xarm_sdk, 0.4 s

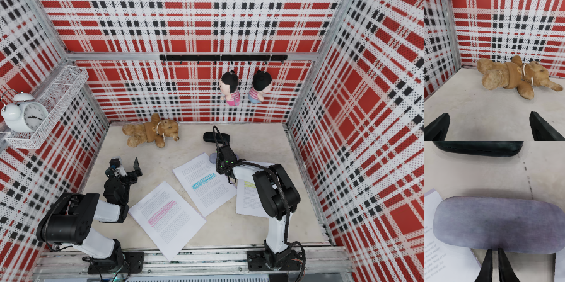R 436 -138 38, 62 5 -78, 4 -100 -3, 9. L 376 325 147, 99 16 -4, 16 -99 4, 91. Camera -112 -52 899, 63 -2 -78, -2 -100 1
right.set_servo_cartesian([435.7, -137.6, 38.3, -177.9, -38.5, 0.8])
right.set_gripper_position(82)
left.set_servo_cartesian([375.7, 324.7, 147.1, 136.8, -86.5, 52.6])
left.set_gripper_position(845)

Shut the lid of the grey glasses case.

right.set_servo_cartesian([448.9, -132.4, 62.7, -176.0, -42.5, -0.8])
right.set_gripper_position(74)
left.set_servo_cartesian([375.7, 324.7, 146.9, 137.9, -86.5, 51.5])
left.set_gripper_position(850)
